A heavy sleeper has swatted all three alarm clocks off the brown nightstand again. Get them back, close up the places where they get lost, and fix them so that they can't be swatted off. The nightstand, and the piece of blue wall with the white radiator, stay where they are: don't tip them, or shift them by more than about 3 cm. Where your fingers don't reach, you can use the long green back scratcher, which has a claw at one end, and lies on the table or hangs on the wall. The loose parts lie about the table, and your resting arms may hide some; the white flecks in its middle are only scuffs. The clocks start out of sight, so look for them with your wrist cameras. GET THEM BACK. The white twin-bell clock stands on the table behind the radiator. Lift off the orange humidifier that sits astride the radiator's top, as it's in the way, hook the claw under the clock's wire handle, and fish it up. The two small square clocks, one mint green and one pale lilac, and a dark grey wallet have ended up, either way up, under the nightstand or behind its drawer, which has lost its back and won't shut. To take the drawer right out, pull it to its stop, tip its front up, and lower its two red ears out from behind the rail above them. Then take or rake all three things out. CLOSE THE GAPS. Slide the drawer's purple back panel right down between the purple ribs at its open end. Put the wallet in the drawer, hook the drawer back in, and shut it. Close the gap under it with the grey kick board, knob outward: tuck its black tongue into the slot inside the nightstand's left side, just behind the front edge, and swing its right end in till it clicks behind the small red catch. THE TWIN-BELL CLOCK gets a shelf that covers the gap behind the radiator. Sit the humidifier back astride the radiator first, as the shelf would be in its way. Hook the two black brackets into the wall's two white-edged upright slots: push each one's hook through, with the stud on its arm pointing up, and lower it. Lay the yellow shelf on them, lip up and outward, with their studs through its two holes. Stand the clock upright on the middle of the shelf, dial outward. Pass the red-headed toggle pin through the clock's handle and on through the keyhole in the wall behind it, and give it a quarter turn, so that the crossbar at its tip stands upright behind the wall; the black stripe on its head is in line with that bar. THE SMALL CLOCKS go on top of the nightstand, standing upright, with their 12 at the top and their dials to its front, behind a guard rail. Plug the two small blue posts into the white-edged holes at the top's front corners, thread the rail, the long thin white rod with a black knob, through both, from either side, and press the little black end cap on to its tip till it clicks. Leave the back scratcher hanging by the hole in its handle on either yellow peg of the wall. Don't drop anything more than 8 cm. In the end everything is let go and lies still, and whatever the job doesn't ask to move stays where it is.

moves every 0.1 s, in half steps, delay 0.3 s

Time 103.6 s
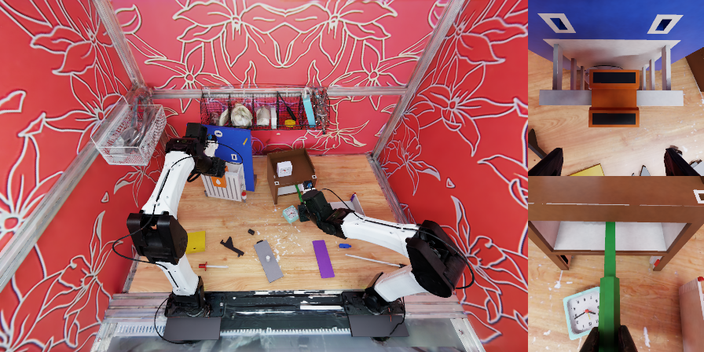C549 R537688372485564575598499520016 L448656388510588546598499480078

R490516517489498499490
R492520507486498498490
R494522504486498498490
R496524505485500495490
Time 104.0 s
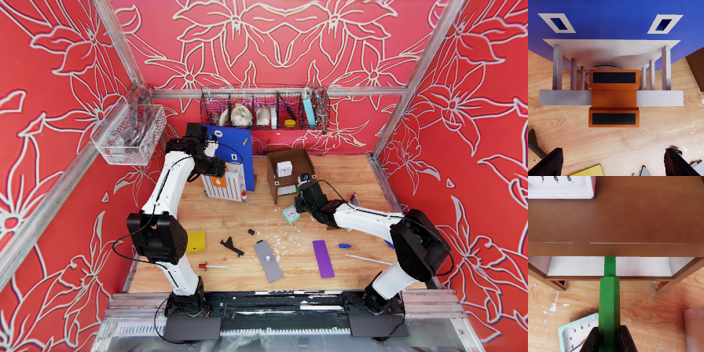C549 R535688381485564575598500520016 L448656388510588546598499480078

R499522502488500497490
R501518498490500498490
R503518484492502498490
R506516474494502499490
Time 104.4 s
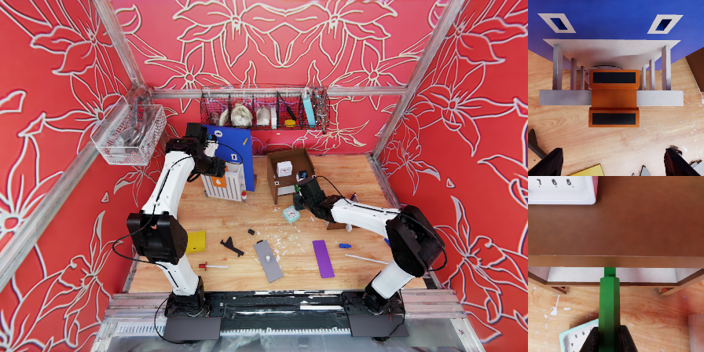C549 R534689383485567573598500520016 L448656388510588546598499480078

R507516466494502499490
R511516459494502499490
R511512452
R512510450
